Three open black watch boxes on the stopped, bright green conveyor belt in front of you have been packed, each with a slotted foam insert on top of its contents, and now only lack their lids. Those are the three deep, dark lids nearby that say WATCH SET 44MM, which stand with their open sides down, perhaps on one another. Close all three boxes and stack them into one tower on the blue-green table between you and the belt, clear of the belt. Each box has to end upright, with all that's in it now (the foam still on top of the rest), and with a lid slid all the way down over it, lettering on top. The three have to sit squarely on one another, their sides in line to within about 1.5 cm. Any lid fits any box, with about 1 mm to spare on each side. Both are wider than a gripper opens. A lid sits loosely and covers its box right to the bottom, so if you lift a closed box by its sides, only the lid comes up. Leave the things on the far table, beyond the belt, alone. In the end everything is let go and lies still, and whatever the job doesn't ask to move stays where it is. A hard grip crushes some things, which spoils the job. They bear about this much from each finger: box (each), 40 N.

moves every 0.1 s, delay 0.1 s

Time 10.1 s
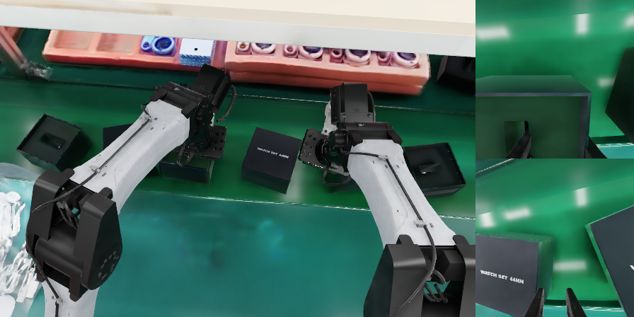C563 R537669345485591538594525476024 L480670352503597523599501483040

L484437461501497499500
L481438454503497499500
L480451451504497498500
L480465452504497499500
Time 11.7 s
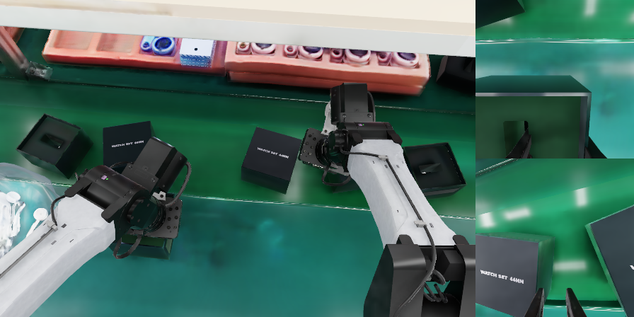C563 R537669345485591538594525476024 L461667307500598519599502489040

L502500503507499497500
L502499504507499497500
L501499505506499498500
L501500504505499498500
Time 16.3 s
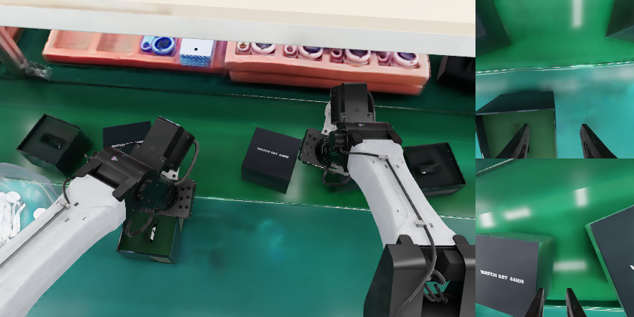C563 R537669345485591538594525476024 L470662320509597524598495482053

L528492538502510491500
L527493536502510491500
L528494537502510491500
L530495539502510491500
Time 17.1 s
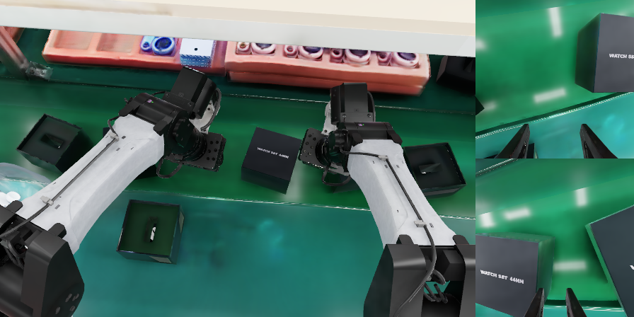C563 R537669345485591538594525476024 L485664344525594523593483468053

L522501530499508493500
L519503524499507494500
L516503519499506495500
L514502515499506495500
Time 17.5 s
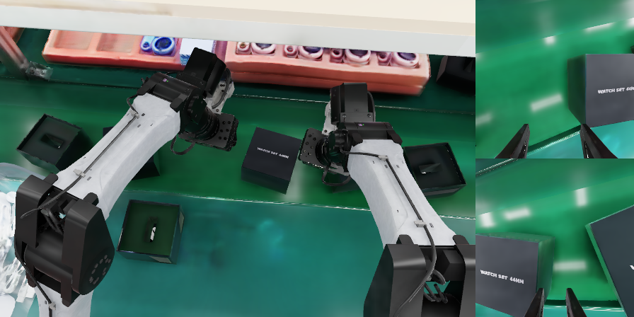C563 R537669345485591538594525476024 L492666355531593523591479463053

L512500512499505496500
L509501509499504496500
L506503505499503497500
L505504503498503497500
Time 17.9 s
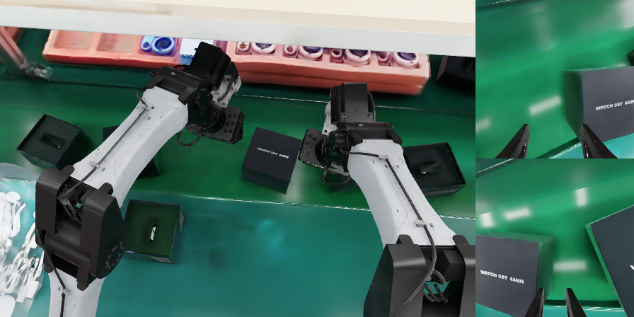C563 R537669345485591538594525476024 L494668358533592521589477461053

L505504504499503497500
L506504505499503497500
L506504505500503497500
L506501505500503497500
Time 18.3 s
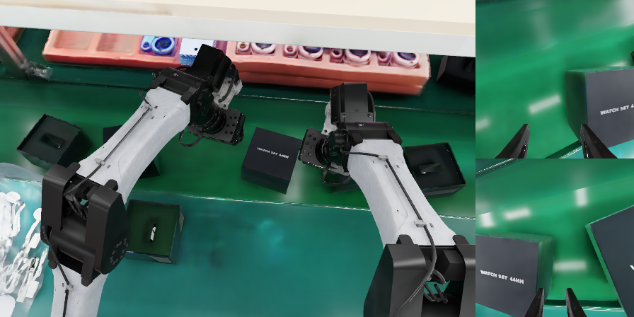C563 R537669345485591538594525476024 L495671359533592520589477461053

L505498504501502497500
L505496505501502497500
L505495504501502497500
L505495504501502497500
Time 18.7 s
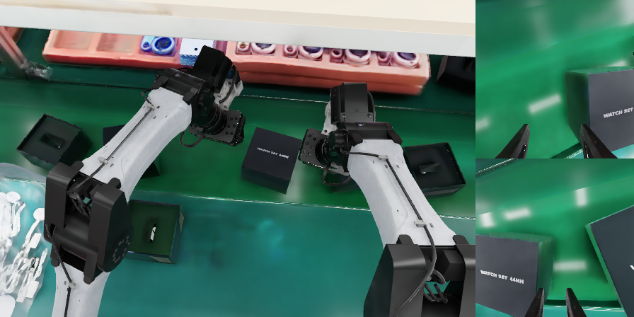C563 R537669345485591538594525476024 L495672359533592519589476460053

L504495504501502497500
L503497503501502497500
L502498501
hold
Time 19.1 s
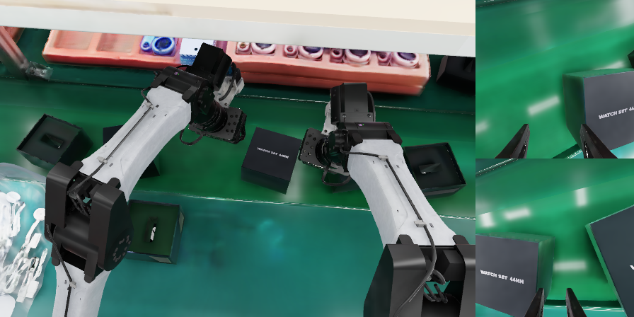C563 R537669345485591538594525476024 L496670360536591520588475459053

hold
hold
hold
hold
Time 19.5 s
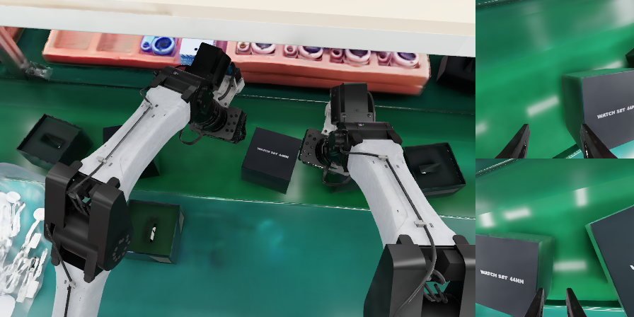C563 R537669345485591538594525476024 L496670360537591520587474458053

hold
hold
hold
R500512505503499499500 L502513504503499500500
R500524510506499498500 L504525510506498499500
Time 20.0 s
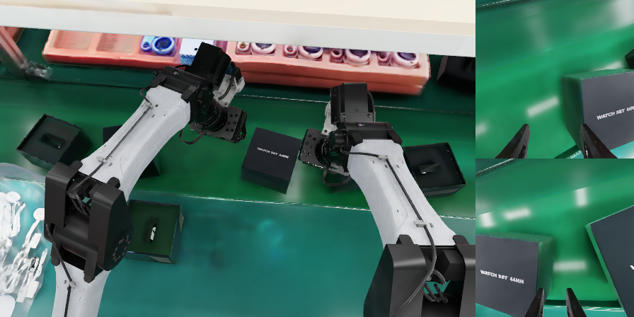C563 R537669345485591539594525476024 L496671361537591521587474458053

R499538507505499498500 L503538506504498499500
R499547503502499499500 L502538504503498500500
R498536502501499499500 L503527504503498500500
R498523503501499499500 L503521503502498501500
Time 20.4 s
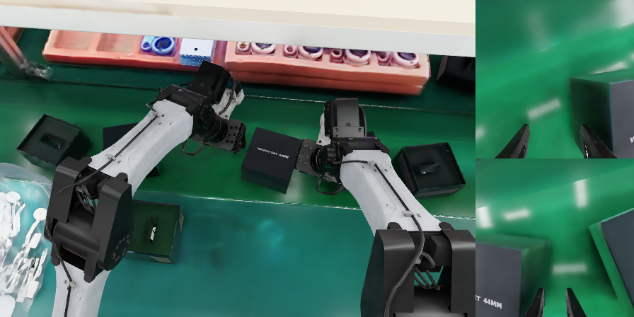C563 R536682345486591539594525476024 L496683360537590521587474458053

R495509504 L505512500
R492503503 L506507497499498501500
R487498503501498501500 L513499493498499499500
R483492503502497503500 L518492490498501498500
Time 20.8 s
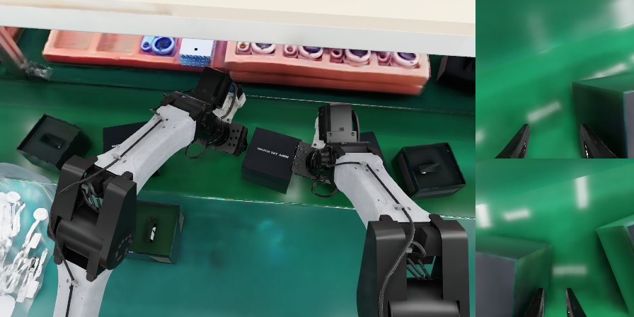C563 R534683346486590540594525478024 L498684360538590522587474457053

R478488506504496506500 L526488487498503495500
R470483509506494509500 L534485483497506492500
R465482509506492510500 L539484479497507491500
R460481510506490511500 L544484476496509490500
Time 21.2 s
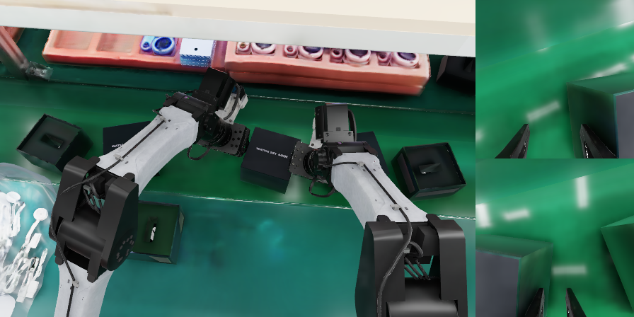C563 R533683346486591540594525478023 L498684360538590522587474458053

R461472508506490511500 L543476475496509491500
R462464508506491511500 L541467475496509491500
R462453508507491511500 L541457476497509491500
R462445508508491511500 L542449476497509490500
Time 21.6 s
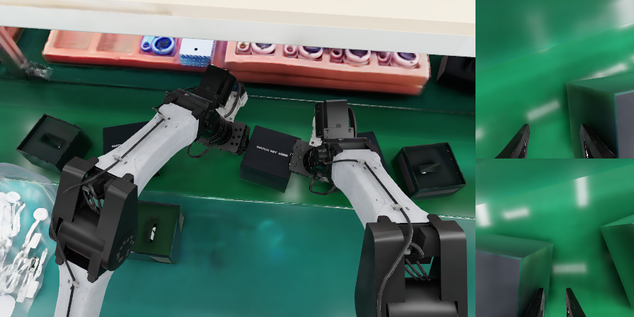C563 R533680346486591539594524477023 L498681360536590522588475459052

R463442508508491511500 L543446475498509489500
R463442508509491511500 L543446475498510489500
R462454506508490511500 L542457473497510489500
R462463505508490511500 L542465472497510489500
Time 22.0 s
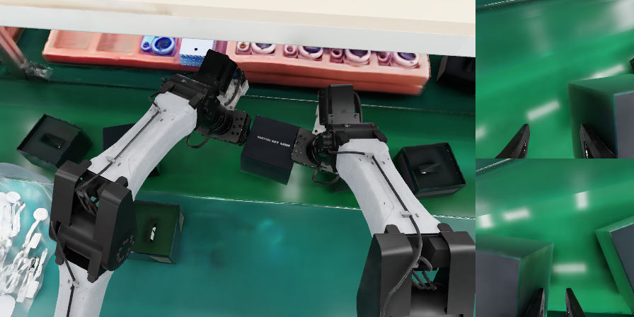C563 R534671347487591540594524477023 L499672362537590523588475459052

R461471504508490511500 L542474471497510489500
R461474505508490511500 L542477472497510489500
R462473506508490511500 L542476473497509489500
R462473506509490511500 L542476473498509489500
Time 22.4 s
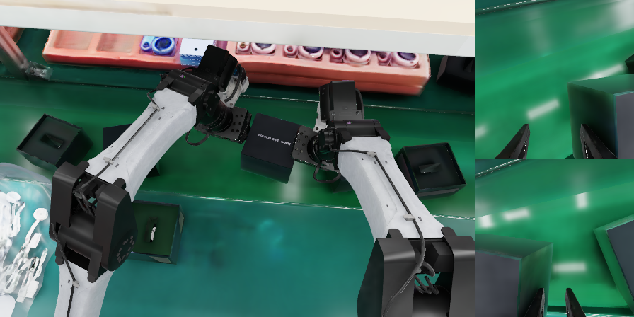C563 R533670347487591539594524477023 L499671361536591522588475459052

R462473507509490511500 L542476474498510488500
R462472508509490511500 L542475474498510488500
R462473508509490511500 L542476474498510488500
R456468499508490512500 L531470471499508489500
R451464490507490512500 L520464468500506490500
R440452482509488513500 L507450461503505491500
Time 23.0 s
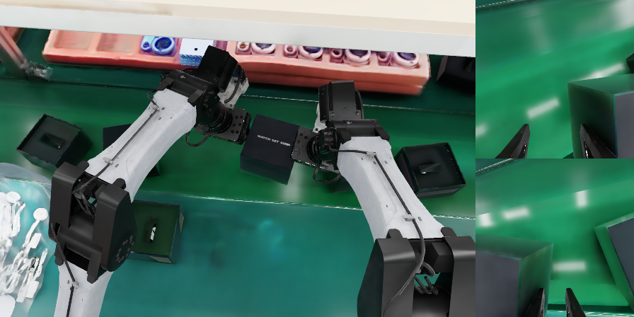C563 R531669344486592537594524477023 L496670357535591521588475460052

R443454488511489513500 L512451468504506490500
R440449487513489514500 L507446468507506490500
R440454487512489514500 L506453467506506491500
R436459482511488514500 L500460461504505492500
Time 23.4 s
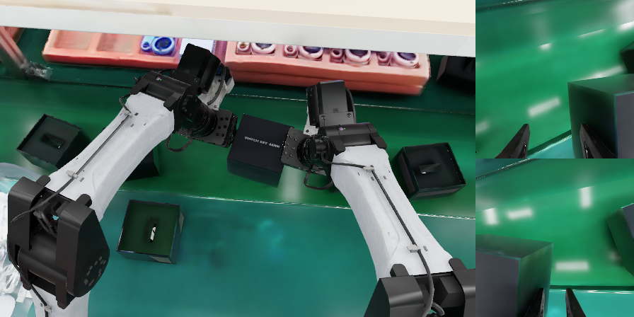C563 R524661339484590541595526481023 L489661352534590526589477462052

R436458484513488515500 L498460461505505493500
R446464490512489514500 L510467470504506492500
R446464492513489514500 L509470470504506492500
R444463493514489515500 L505472469504506492500
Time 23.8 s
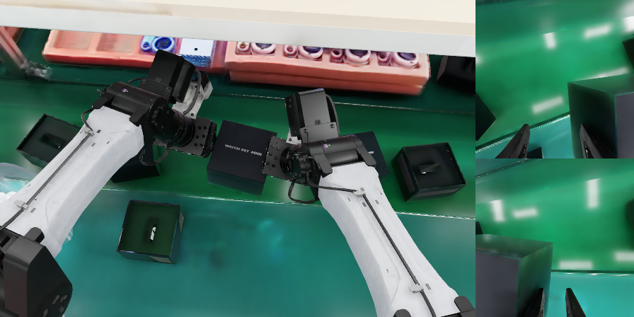C563 R515655333481588543595528485023 L479654345531590530591480464052

R437462489515488515500 L497474461503505493500
R443461495515489515500 L504473469504506492500
R447461497516490516500 L506475470503506492500
R448464496515490516500 L507480467501507493500
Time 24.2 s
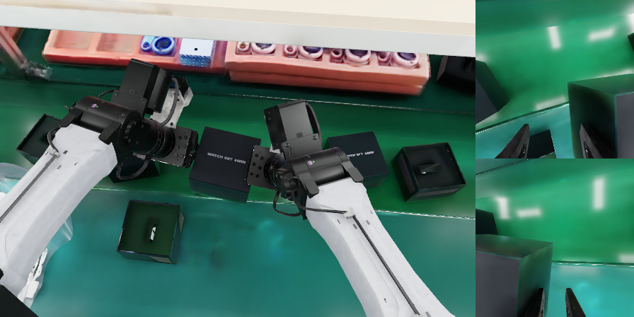C563 R508652329477586546595531489023 L472650339529590534593483467052

R445466491514490516500 L502485461499507493500
R443463491514489516500 L499484459499506494500
R440461489515489517500 L495483457500506494500
R437461487516490517500 L493484455501506494500
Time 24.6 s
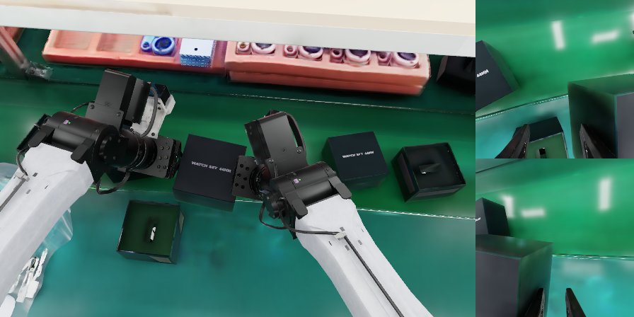C563 R499650322474585547594533494023 L462647331525589537594486470052

R436461485516490518500 L492486453501507494500
R434461484516490519500 L493487452500507492500
R434462484516490519500 L495489452500508491500
R435463484515490519500 L497491453499508490500
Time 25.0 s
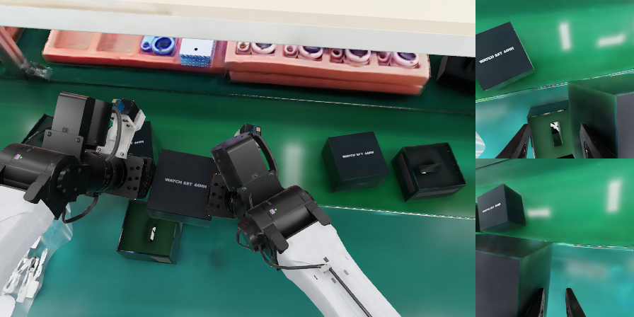C563 R487649314470582549594535500023 L450644321521588541596489474052

R437465484514490520500 L499495455499508490500
R440467486513491520500 L503497459499509489500
R444468488513492520500 L507500463499509489500
R448467491512492520500 L511500467498510488500
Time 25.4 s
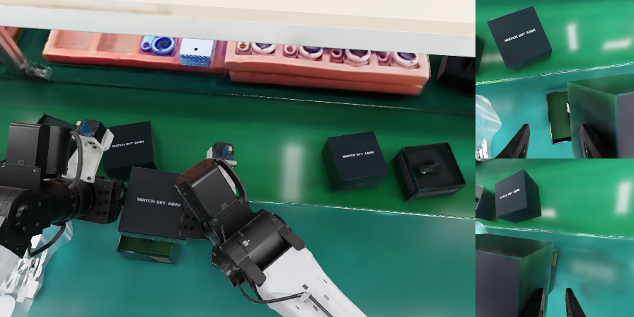C563 R478650308466580549593537504023 L441644314518588544597492477052

R455465496512493519500 L519499474498511488500
R459467499511493519500 L523500478498511487500
R462470500511493518500 L525502481499511487500
R462472500510493518500 L525503482499511487500
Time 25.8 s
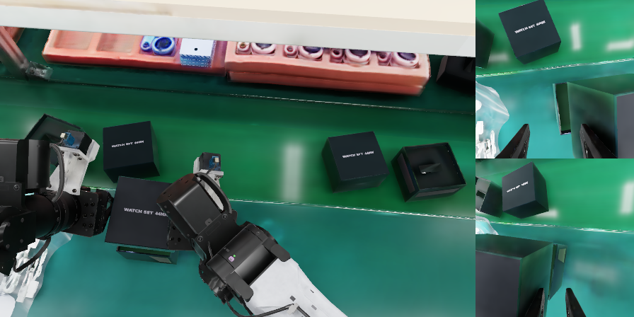C563 R475651305465579549593537506023 L438645310516588545597493478052

R462471501510493518500 L526501484500510486500
R462471502510493518500 L526499486500510487500
R462472502510493518500 L526499487501510487500
R461474502510493518500 L525499487501510487500
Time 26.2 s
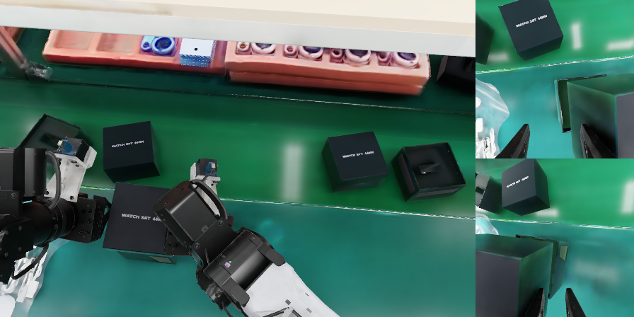C563 R474653304465579550592538506023 L437647309516588545597493478052

R462473502510493517500 L526499487501510487500
R463471503509493517500 L527497488500510487500
R465470504509493517500 L529496490500511487500
R465470504509493517500 L529496490500511487500
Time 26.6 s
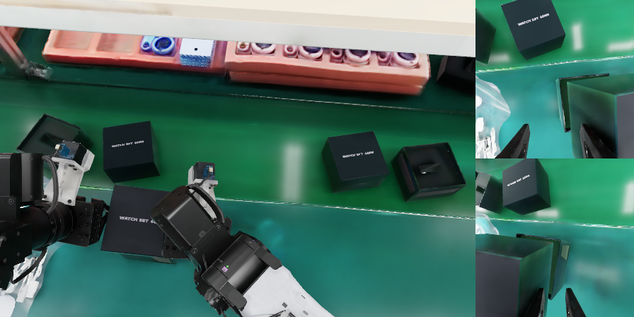C563 R473653304464579550592538506023 L436647309516587546597494478052

R465470504509493517500 L529496490500510487500
R465470504509493517500 L529497489499510487500
R465470504509493517500 L529497489499510486500
R465471504508492517500 L529497489499510487500
R465471503508492517500 L529497489499510487500
R469480506509494517500 L530509489499510488500
R472490509509495518500 L531520491499510489500
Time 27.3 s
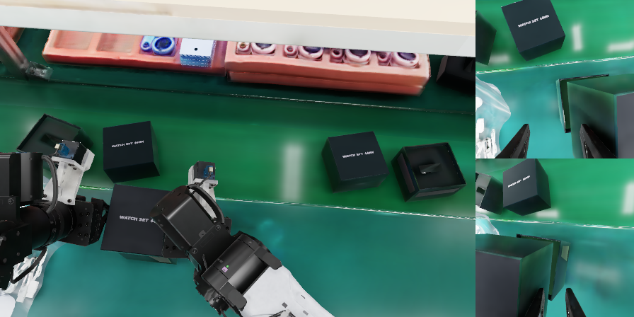C563 R473654304464578551592538506023 L436647309516587547597494478052

R470494509509495518500 L531525492498511488500
R466489511509494518500 L530522494497511487500
R460478515508492518500 L525507501499510486500
R456471516506491517500 L522498506500510485500
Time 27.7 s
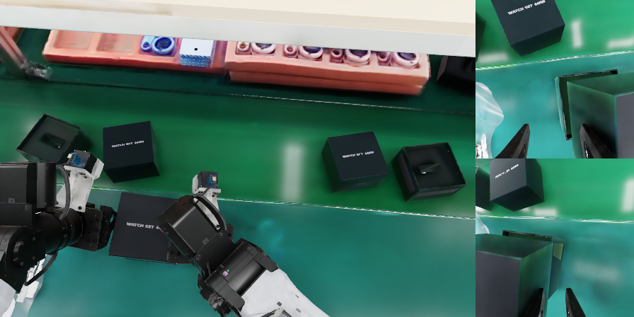C563 R474662304465579550593537505023 L437656309517588544597493477052

R455470517502491514500 L522500504495510481500
R455471517498491510500 L522503501490510478500
R458474516495492508500 L525507500487510476500
R460479511494492507500 L528507496487510476500
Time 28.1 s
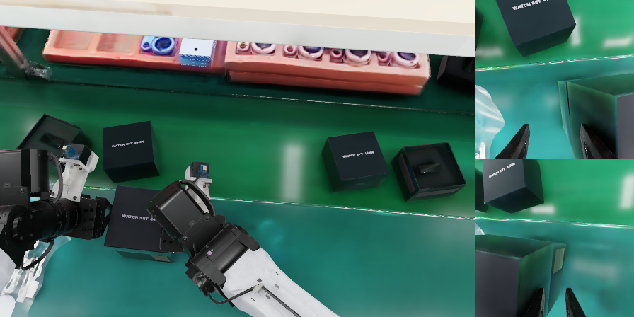C563 R470663309470584545595533502023 L433660314522590538597485480052

R462479507496492509500 L531504491489510477500
R463479505499492512500 L533501488493509479500
R464479504501492515500 L534499487495508481500
R464480504502492516500 L533499487496508482500
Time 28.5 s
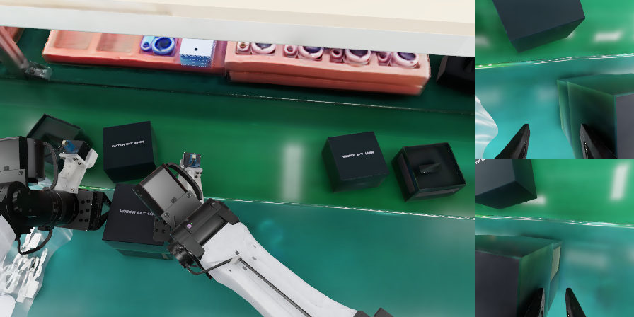C563 R470664309475589538596527500023 L432664315528591532596478480052

R463481505502492516500 L533501487496508482500
R463482505502492515500 L532503487496508482500
R463482505502492515500 L532504487496508482500
R463480505502493516500 L533501487496508483500
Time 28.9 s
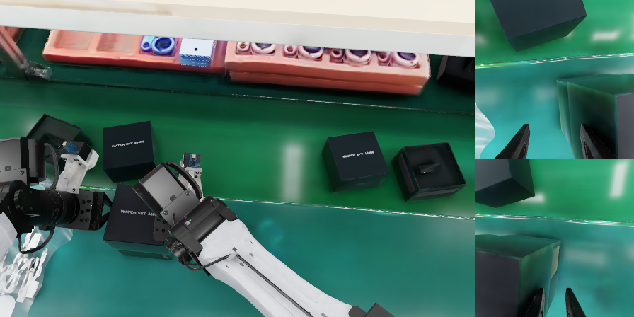C563 R470666310476590536597525500023 L432666315529591530595476480052

R463478505503493516500 L533498487497508483500
R463477505504493517500 L532496486497507484500
R462477505504493517500 L532496486497507484500
R462477505504493517500 L532496486497507484500
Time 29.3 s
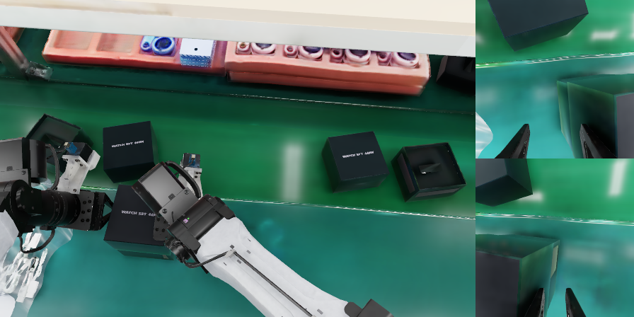C563 R470666310477591536597525499023 L432667315530591530595475480052

R462477505504493517500 L532496486497507484500
R462477505504493517500 L532495486497507484500
R462477505504493517500 L532495486497507484500
R462476505504493517500 L532495486497507484500
R460487507505492519500 L532506489498507484500
R458498509505492520500 L531516491498507484500
R458509509505492519500 L531526490497507484500
R458514508504492519500 L531530489496507484500
R460508508505492518500 L530523489496507485500
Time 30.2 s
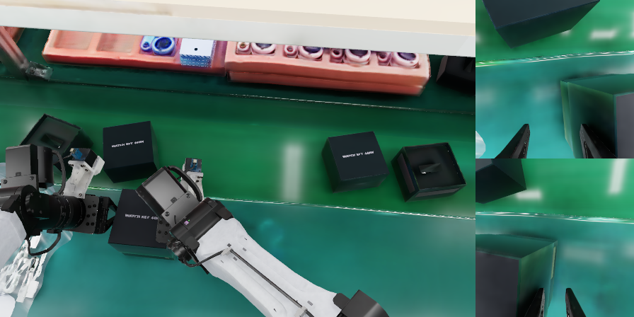C563 R470676309478592533597524499023 L433677315531591528595474481052

R462501508505493518500 L529515489497506486500
R475498506503495512500 L521506492499505490500
R489500504501497507500 L512501495500503494500
R495501503501498504500 L509499495500502496500
